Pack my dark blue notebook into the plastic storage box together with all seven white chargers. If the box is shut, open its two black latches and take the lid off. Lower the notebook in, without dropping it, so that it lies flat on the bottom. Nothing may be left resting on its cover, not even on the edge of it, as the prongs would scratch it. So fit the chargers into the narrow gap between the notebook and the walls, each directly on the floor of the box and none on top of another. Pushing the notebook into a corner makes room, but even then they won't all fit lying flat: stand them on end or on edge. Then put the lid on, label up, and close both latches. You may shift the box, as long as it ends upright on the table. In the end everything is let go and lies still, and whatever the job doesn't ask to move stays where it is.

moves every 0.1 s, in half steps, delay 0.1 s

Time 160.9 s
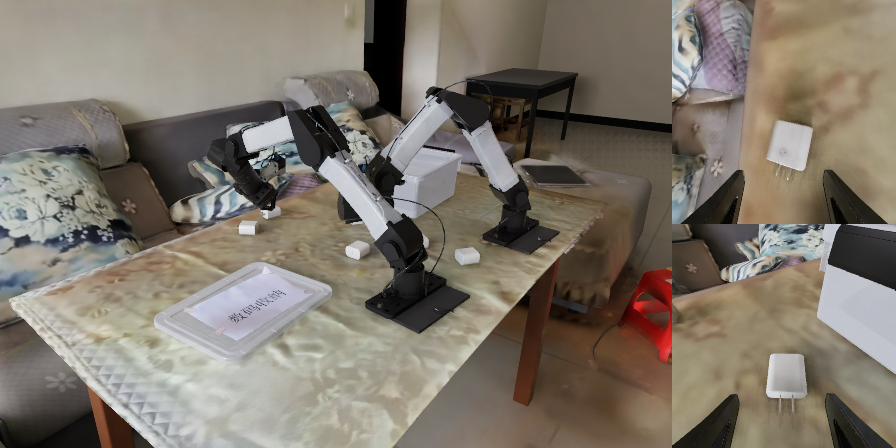C523 R517629574475543587596500528072 L452628586523574564574530439065

R496500499
R496500499
hold
hold
hold
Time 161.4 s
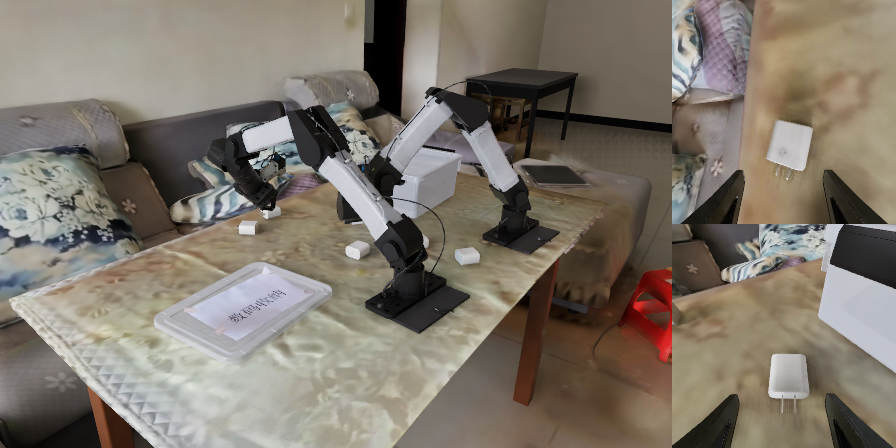C523 R516629574475543587596500528072 L452628586523574564574530439065

hold
R500504506 L502506504498498499500
R499508510 L503512505
R502518520500502497500 L507522511
R505526528501504496500 L510530513
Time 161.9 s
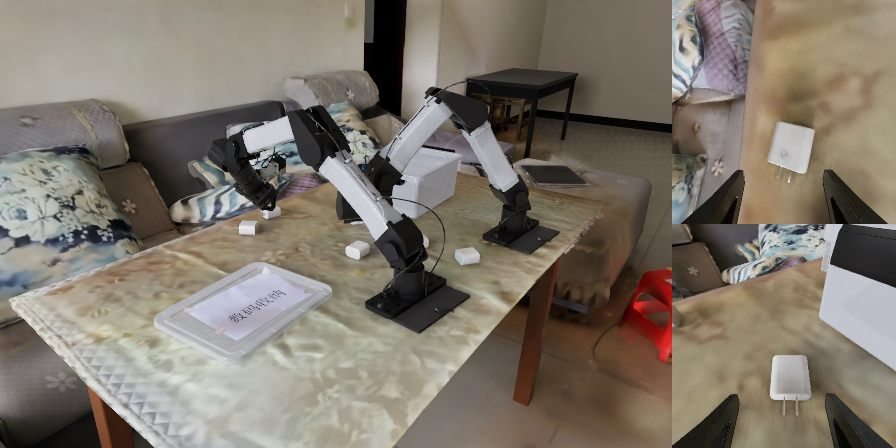C523 R515629574475543587596504526072 L453629587522574564574530440065

R508534528501502493500 L508532518
R508534525502500491500 L508530515
R513530519502498488500 L507522511
R515528516503496487500 L503516508
